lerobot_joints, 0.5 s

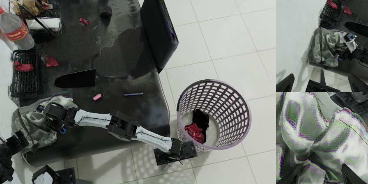R joints 63 147 126 -26 0 7, 299 277 68, 31 61 -73, 84 -53 -8, 73. L joints 24 47 82 -86 4 5, 152 364 326, 61 19 -77, 30 -95 0, 95. Camera -150 -118 1269, 38 -6 -92, -21 -98 -3
{"right_j1.pos": 63.0, "right_j2.pos": 146.6, "right_j3.pos": 125.9, "right_j4.pos": -26.0, "right_j5.pos": 0.1, "right_j6.pos": 6.6, "right_grip.pos": 77, "left_j1.pos": 24.1, "left_j2.pos": 46.7, "left_j3.pos": 81.9, "left_j4.pos": -85.6, "left_j5.pos": 4.2, "left_j6.pos": 4.7, "left_grip.pos": 100}

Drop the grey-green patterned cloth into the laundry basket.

{"right_j1.pos": 63.5, "right_j2.pos": 149.1, "right_j3.pos": 125.4, "right_j4.pos": -25.5, "right_j5.pos": -0.7, "right_j6.pos": 6.0, "right_grip.pos": 0, "left_j1.pos": 24.1, "left_j2.pos": 46.7, "left_j3.pos": 81.9, "left_j4.pos": -85.6, "left_j5.pos": 4.2, "left_j6.pos": 4.7, "left_grip.pos": 100}
